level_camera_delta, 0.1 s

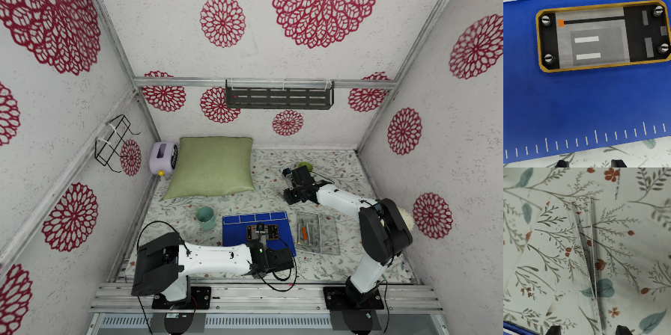R 181 788 524, -23 84 48, 89 -1 45, 34. L 38 790 266, 4 86 50, 100 -1 -6, 28. Camera 868, 1 75 66, 100 -2 0

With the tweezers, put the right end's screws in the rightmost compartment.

R486503524501490501501 L500500500500500500501
